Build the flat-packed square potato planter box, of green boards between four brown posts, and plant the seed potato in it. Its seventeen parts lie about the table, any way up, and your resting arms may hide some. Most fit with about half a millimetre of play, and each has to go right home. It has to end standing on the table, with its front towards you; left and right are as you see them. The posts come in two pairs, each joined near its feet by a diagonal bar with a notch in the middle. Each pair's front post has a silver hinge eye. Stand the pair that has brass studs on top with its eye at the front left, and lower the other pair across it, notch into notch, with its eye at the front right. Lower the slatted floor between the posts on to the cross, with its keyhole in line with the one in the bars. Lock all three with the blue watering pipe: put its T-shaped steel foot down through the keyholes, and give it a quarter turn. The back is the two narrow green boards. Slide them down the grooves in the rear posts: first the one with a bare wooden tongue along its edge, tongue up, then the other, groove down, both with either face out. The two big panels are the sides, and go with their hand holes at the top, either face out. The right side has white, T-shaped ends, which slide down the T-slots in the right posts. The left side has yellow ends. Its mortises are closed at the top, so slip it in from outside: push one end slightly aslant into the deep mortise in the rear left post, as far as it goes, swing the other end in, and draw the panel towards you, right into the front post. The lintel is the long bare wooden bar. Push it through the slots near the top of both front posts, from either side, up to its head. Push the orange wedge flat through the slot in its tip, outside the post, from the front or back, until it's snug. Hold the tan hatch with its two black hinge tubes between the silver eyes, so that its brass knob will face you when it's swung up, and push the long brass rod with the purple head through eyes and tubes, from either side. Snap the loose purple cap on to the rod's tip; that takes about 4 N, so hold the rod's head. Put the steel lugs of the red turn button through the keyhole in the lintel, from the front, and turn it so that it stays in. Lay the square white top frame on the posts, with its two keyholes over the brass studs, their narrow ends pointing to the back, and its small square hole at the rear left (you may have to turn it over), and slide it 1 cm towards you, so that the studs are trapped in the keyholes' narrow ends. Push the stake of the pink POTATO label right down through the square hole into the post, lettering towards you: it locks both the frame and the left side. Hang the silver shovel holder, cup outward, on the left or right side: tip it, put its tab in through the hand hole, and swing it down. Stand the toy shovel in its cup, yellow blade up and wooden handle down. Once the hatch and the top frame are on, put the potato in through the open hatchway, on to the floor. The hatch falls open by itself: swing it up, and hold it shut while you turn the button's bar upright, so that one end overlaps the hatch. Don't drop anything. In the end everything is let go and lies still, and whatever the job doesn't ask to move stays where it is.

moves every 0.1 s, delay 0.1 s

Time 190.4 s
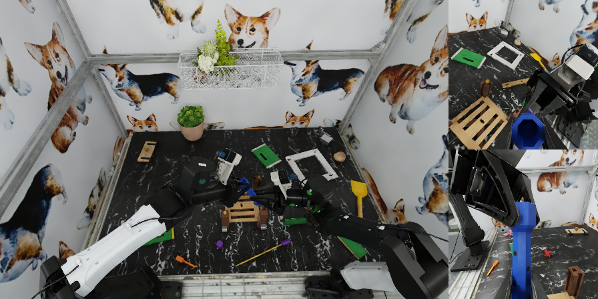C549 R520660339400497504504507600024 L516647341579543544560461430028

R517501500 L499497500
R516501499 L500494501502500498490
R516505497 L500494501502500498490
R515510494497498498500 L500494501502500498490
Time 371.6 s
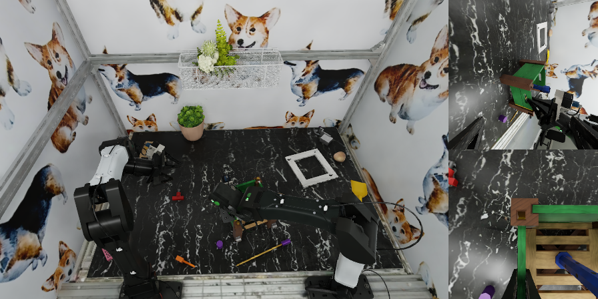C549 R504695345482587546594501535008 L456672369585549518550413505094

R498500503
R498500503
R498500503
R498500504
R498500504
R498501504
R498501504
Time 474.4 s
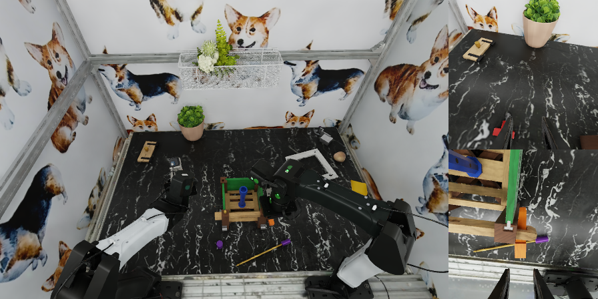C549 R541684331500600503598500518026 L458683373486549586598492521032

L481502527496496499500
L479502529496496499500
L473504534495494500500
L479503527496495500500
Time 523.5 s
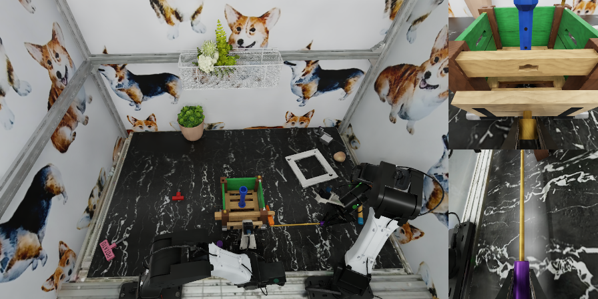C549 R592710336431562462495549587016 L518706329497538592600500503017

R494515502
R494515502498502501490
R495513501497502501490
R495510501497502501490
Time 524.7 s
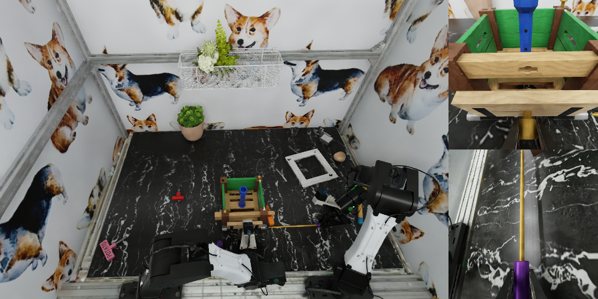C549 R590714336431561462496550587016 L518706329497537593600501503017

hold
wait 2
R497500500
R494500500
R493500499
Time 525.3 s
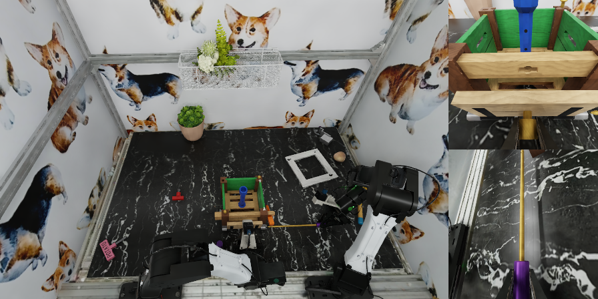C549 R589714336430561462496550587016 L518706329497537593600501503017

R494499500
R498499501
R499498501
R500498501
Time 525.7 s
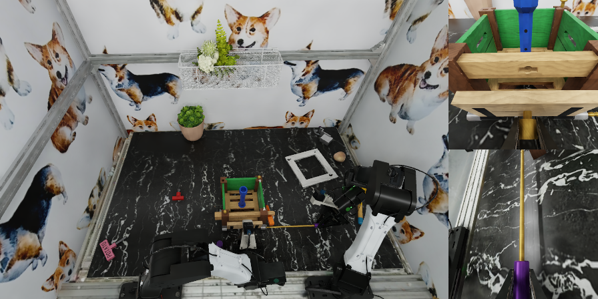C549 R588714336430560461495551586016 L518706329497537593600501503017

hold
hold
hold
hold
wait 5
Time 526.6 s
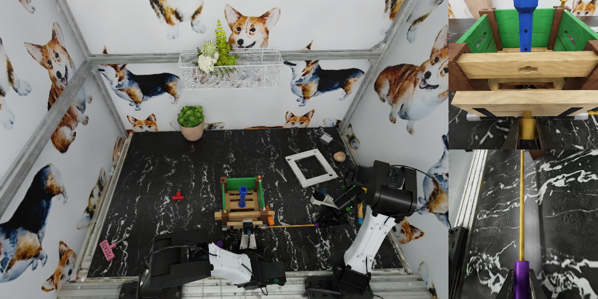C549 R588714336430561462496550587016 L518706329497537593600501503017

hold
hold
L500501500
L500502500
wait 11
L500502499
L500502499
L500502499
hold
hold
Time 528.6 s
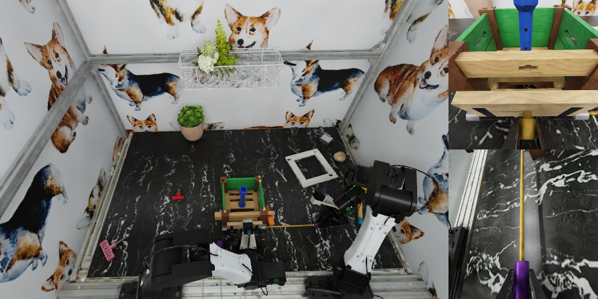C549 R588714336430561462496550587016 L518707329497537593600501503017

hold
R498501500499500500490
R496501500
R494501500
R493501500
R495501501
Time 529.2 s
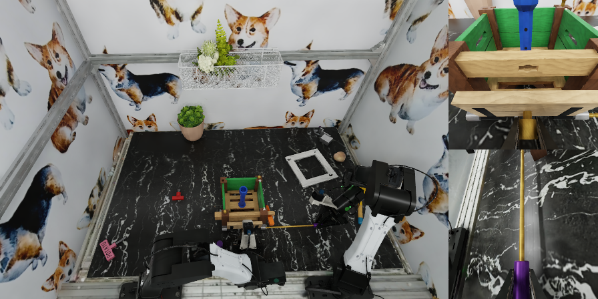C549 R587714336431560461495550586016 L518707329497537593600501503017

R498500500
R500500500
hold
hold
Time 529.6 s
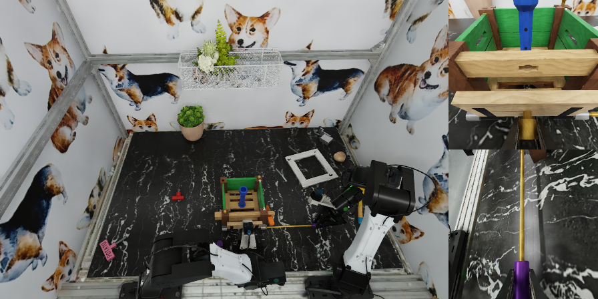C549 R586714336430560461495551586016 L518707329497537593600501503017

hold
R496500500
R493500500
R490500500
R489500501
R491501501
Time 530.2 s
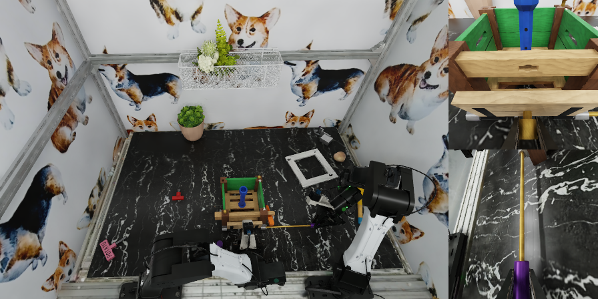C549 R584714336430560461496550586016 L518707329497537593600500504017

R492501501501500499490
R492501500
R494500500
R496501501503500500490
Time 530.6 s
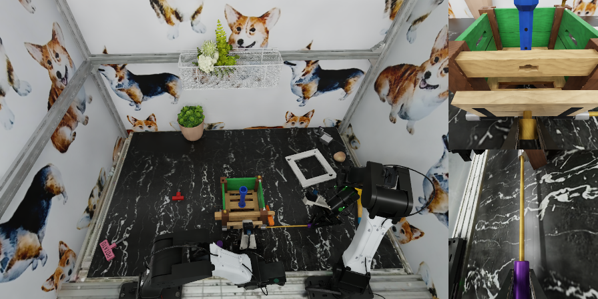C549 R581714336431561462496550587016 L518707329497537593600500504017

R496501501504500500490
R497502501503500500490
R498501501
R499502501
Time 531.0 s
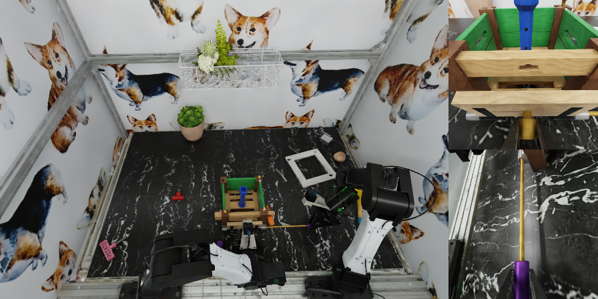C549 R580714336431562463496548588016 L518707329497537593600500504017

R499502501
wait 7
R500501501502500500490
R498501501504500500490
R497501501506500500490
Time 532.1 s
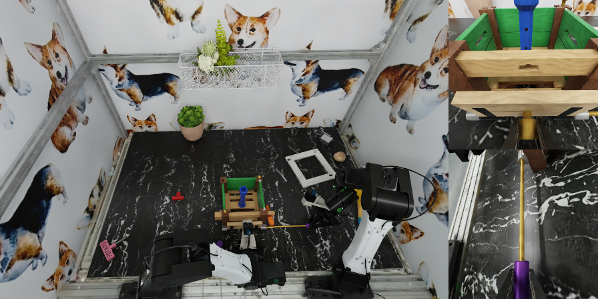C549 R579714336430562464496547588016 L518707329497537593600500504017

R497501501507499500490
R497500502507499500490
R496501502507499500490
R496501502507499500490
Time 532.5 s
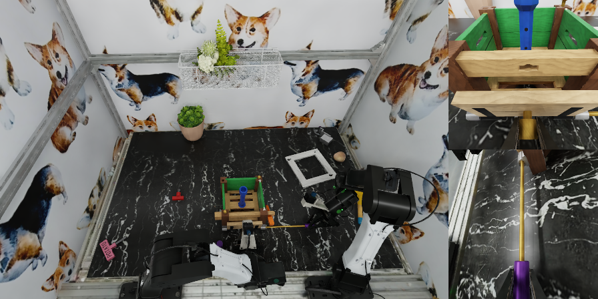C549 R578714335430564468496542591016 L518707329497537593600500504017

R496501501507499500490
R497501501507500500490
R496501501507500500490
R496501501507499500490
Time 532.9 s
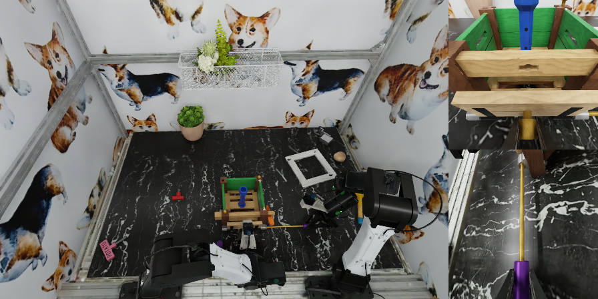C549 R577714335430565472496536593016 L518707329497537593600500504017

R496501502507499500490
R496501502507499500490
R497501501507499500490
R497501501507499500490
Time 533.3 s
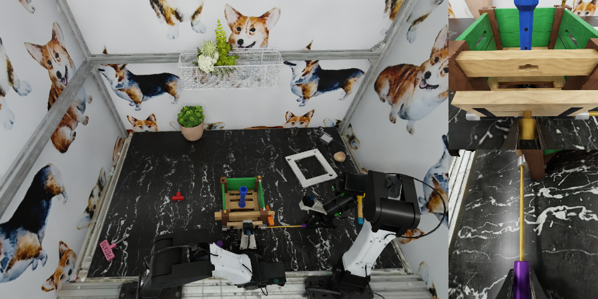C549 R576714335430567476496530595016 L518707329497537593600500504017

R496501501507500500490
R496501501507499500490
R496501502507499500490
R496501502506499500490
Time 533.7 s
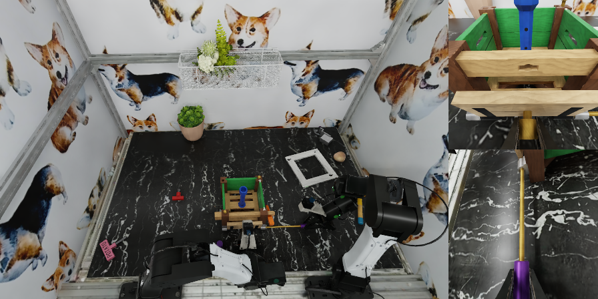C549 R574714335430568481496523597016 L518707329497537593600500504017

R496501501506500500490
R496501501507500500490
R496501501507500500490
R496501501507500500490
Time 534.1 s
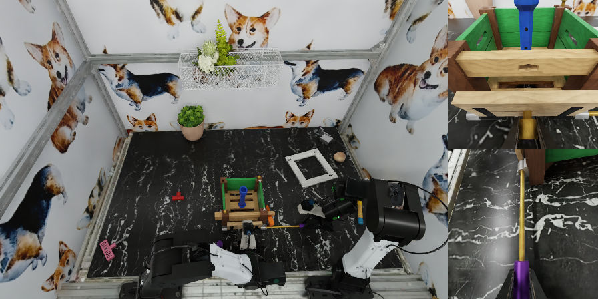C549 R573714336429569485496517598016 L518707329497537593600500504017

R496501501506500500490
R496501501506500500490
R495501501506499500490
R495501501506499500490
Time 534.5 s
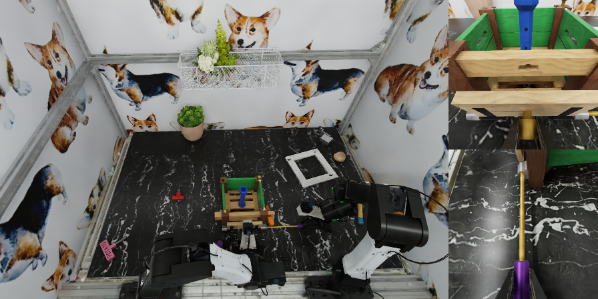C549 R572714336429570490496510599016 L518707329497537593600500504017

R495501501506500500490
R496501501506500500490
R496501501506500500490
R496501501506500500490
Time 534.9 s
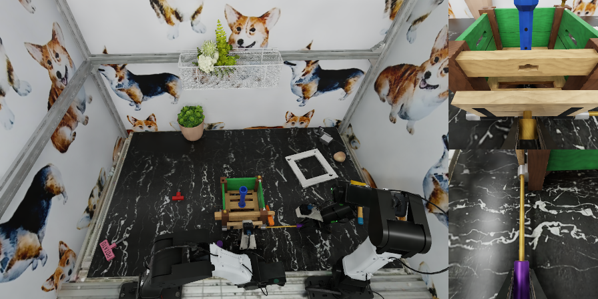C549 R571714336429570494496504600016 L518707329497537593600500503017

R495502501506500500490
R496501501504500500490
R498501501
R499502501
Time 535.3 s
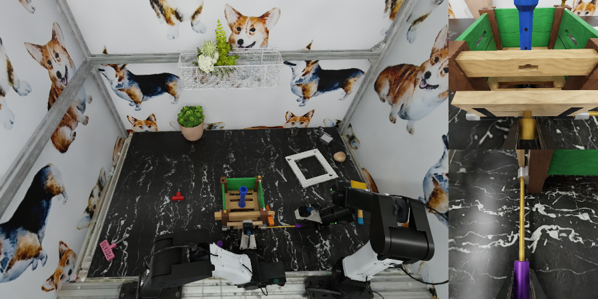C549 R570714336429571498496498600016 L518707329497537593600501503017

hold
hold
hold
hold
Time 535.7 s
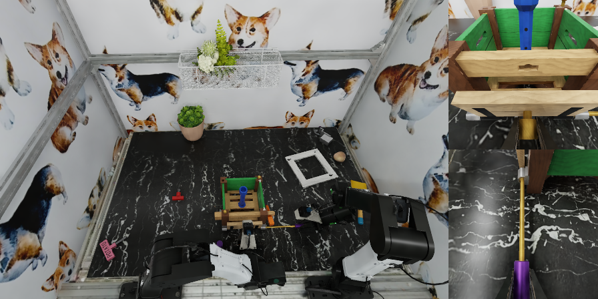C549 R569714336429570498496498600016 L518707329497537593600501503017

hold
hold
hold
R499501501502500500490
R498501501504500500490
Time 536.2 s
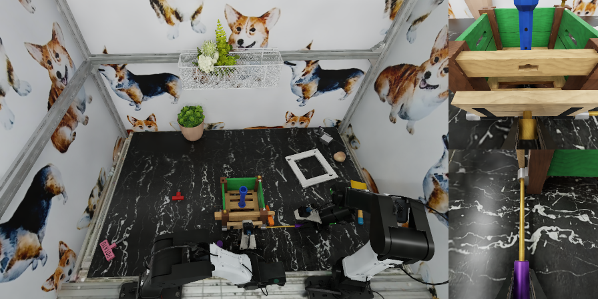C549 R569714336429570498495498600016 L518707329497537593600501503017

R497500501505500500490
R497500501506499499490
R497500502507499499490
R497500501507500499490
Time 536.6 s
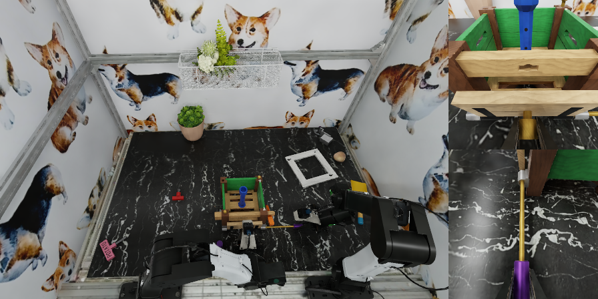C549 R568714336428570501496493600016 L518707329497537593600500503017

R497500501507500499490
R497500501507500499490
R497500501506500499490
R497500501506500499490
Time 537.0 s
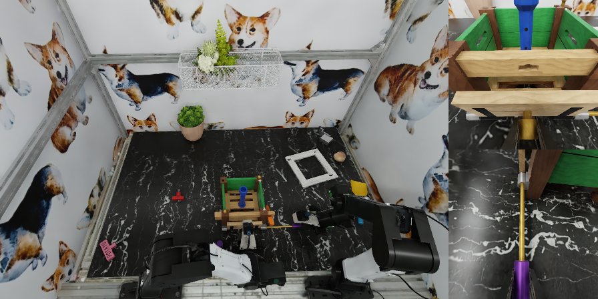C549 R567714336428569506496487599016 L518707329497537593600500503017

R496500501507499499490
R496500502507499500490
R497500501507500500490
R497500501506500500490
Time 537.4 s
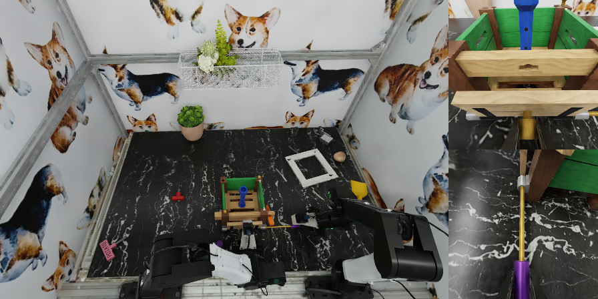C549 R565714336428569510496480598016 L518707329497537593600500504017

R496500501507500499490
R496500501507499499490
R496500501507500499490
R497500501506500500490
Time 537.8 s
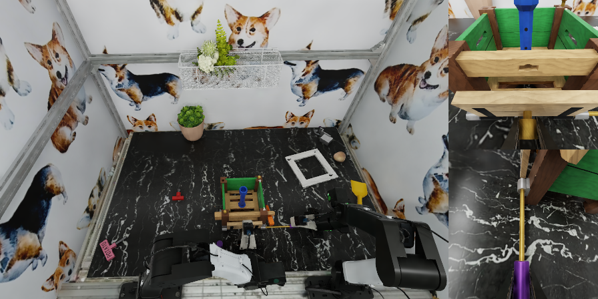C549 R564714336428568515496474596016 L518707329497537593600500503017

R497500501506500500490
R497500501506500500490
R496500500506499500490
R495500500506499499490
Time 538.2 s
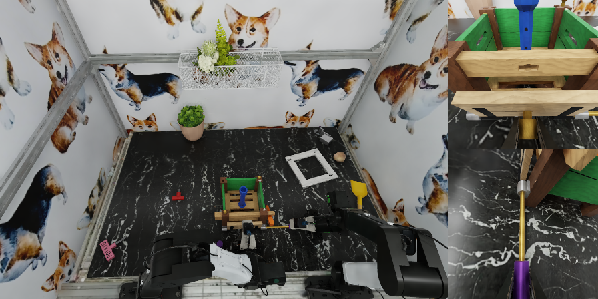C549 R563714335428566519496469595016 L518707329497537593600500503017

R495500500506499499490
R496500500506500499490
R497500500506500500490
R496500500506500500490
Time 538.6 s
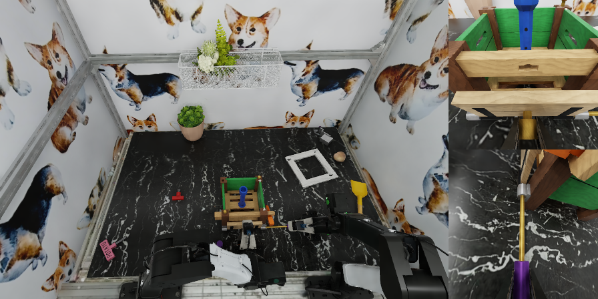C549 R562714336428565523496463593016 L518707329497537593600501503017

R496500500506500500490
R495500500507500500490
R496500500507500500490
R496500500506499500490
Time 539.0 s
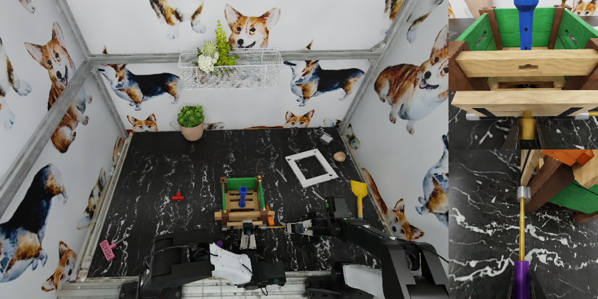C549 R560714335428563528496457590016 L518707329497537593600500503017

R496500500506499500490
R495500500506499500490
R496500500505499499490
R498500500503500499490
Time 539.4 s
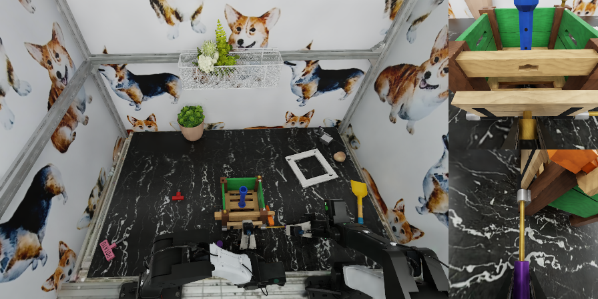C549 R559714335427561531496451587016 L518707329497537593600500503017

hold
hold
hold
hold
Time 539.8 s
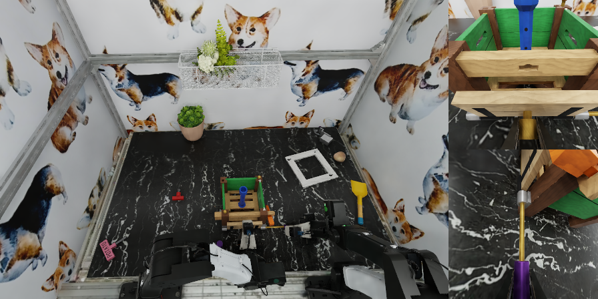C549 R559714335428561532496450587016 L518707329497537593600501503017

hold
R498500500500499501490
R495501500
R493501500500498502490
R492501500500498503490
R493501499499499503490
R492500499
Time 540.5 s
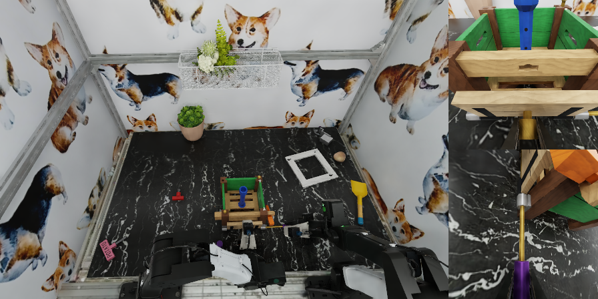C549 R557714336427560532496449586016 L518706329497537593600500503017

R493500499
R495500499
R497500499
R498500499
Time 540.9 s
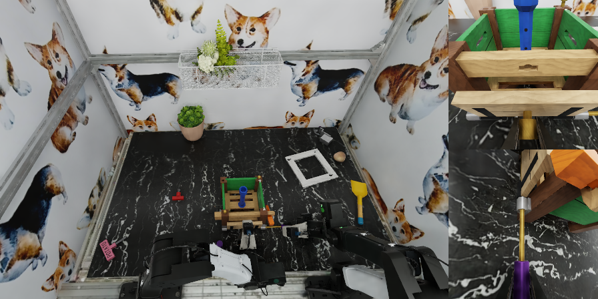C549 R556714336426560532496449586016 L518706329497537593600501503017

R498500499
R498500499
R498500499
R498500499
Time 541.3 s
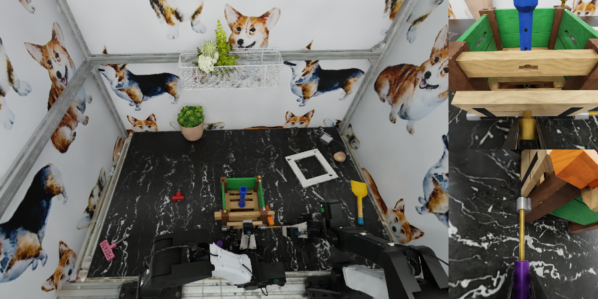C549 R556714336426560532496449586016 L518706329496537593600501503017

R498500499
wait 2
R498500499
hold
R497500499 L501500501
R495500499 L501500502
R494500499500499502490 L501499501
R494500499
R495500499 L502499499
R496499499 L502499498
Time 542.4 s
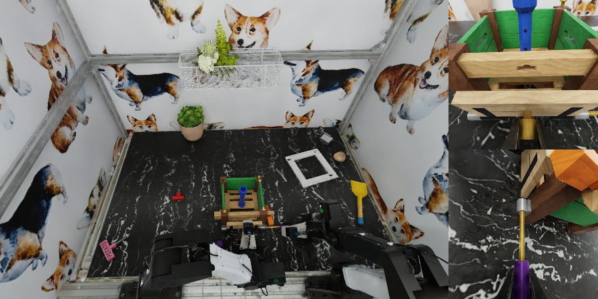C549 R555714336426559532497449586016 L517706329496536593600502503017

R497499499 L503499497
R498499499 L503500496
R498499499 L503500496
R498499499 L503501496
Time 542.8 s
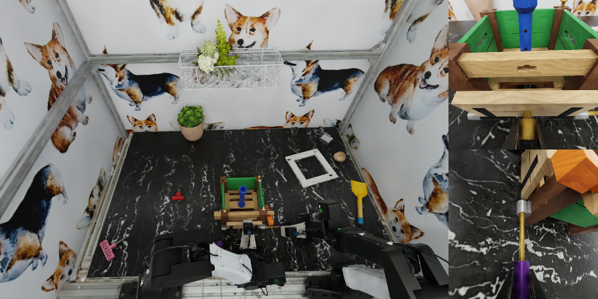C549 R555714336426559532497449586016 L517706329496536593600502504017

R499499499 L502502497
R499500499 L502503498
L501503500
L501504501
L502503501
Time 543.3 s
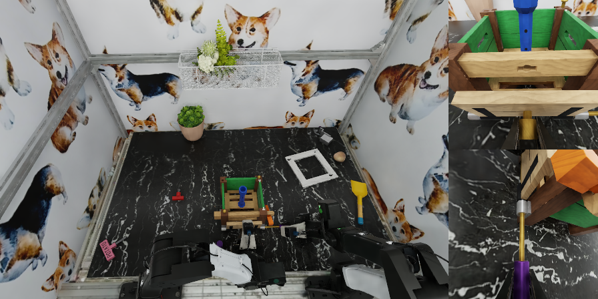C549 R555714336426559532497449586016 L517706329496536593600502504017

L502503501
L501502501
L501501502
L502501500
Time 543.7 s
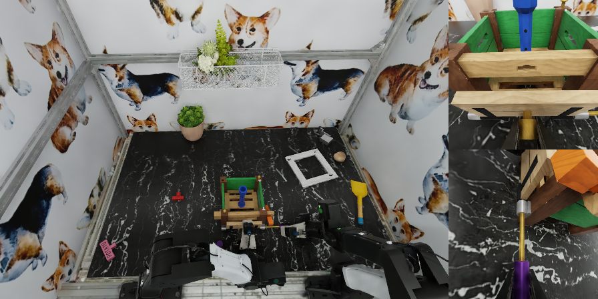C549 R554714336426559532497449586016 L517706329496536593600503503017

L502502498
L502501498
L503501498499500497490
L503501498499500497490
L503501498499500497490
L503501498499500497490
L503501498
R499499498 L503501498
L503501498
L502501499
L502501499
L502501500
L502501499
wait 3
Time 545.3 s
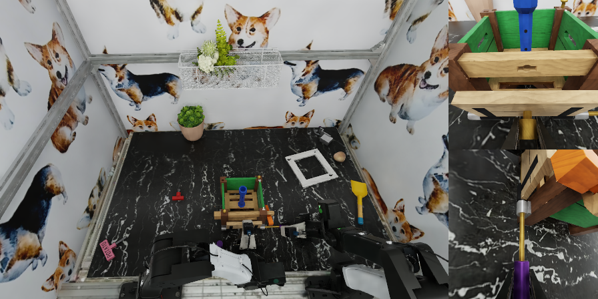C549 R554714336426559532497449586016 L517706329496536593600502504017

R502500499
R504500499
R504500499
R503500498
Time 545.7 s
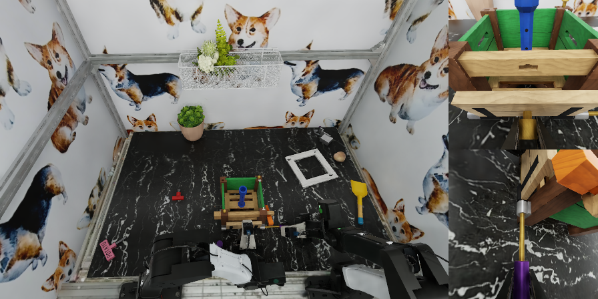C549 R555714336425558532496448585016 L517706329496537593600501504017

R503500498
R503501498
R502500498
R502500499
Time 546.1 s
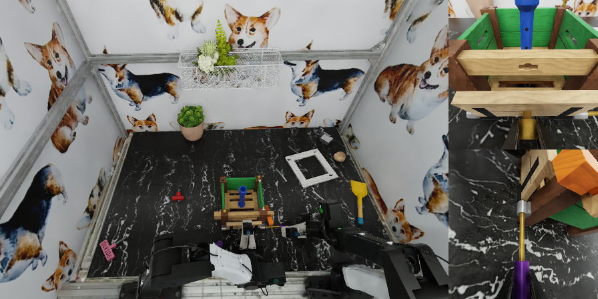C549 R555714336425558532495447585016 L517706329496537593600500504017

hold
hold
hold
hold
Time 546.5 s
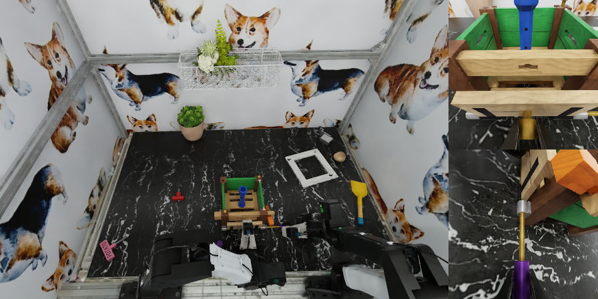C549 R555714336425558531496448585016 L518706329496537593600500504017

hold
L498500501
L498500502500501501490
L498500501
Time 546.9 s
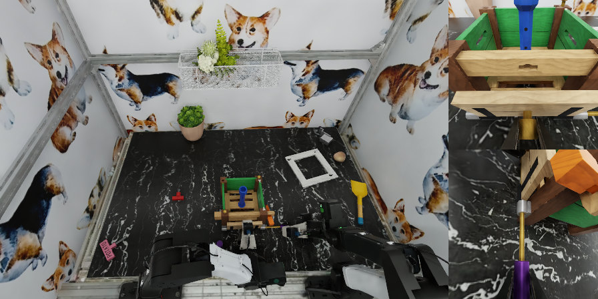C549 R555714336425558531496449586016 L518706329497537593600500504017

hold
hold
hold
hold
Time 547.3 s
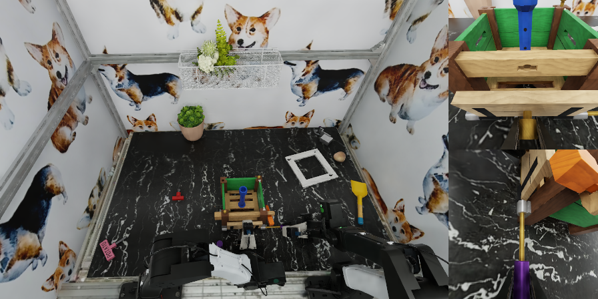C549 R555714335425558531496449586016 L518706329497537593600500503017

hold
hold
hold
hold
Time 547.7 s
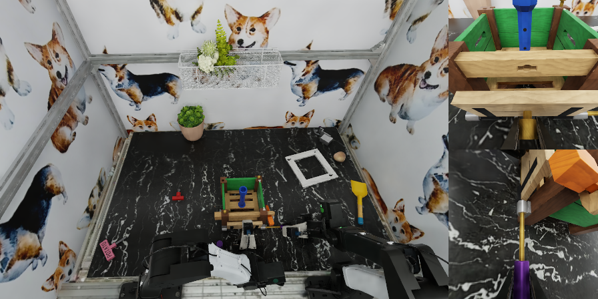C549 R555714335425558531497450586016 L518706329498537593600500503017

R497501500501500501490
R494500500
R492500500
R490500500
R489500500502499501490
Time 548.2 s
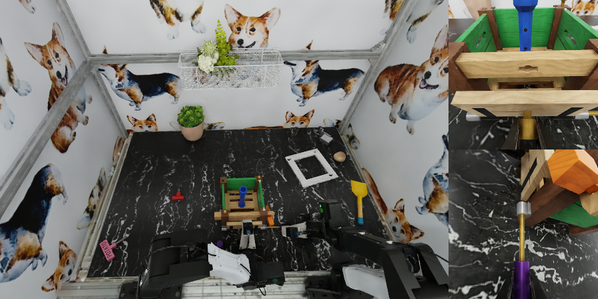C549 R554714335424558530497450587016 L517706329497537593600501502017

R488500500
R488500500
R488499500502499501490
R488500500503499502490
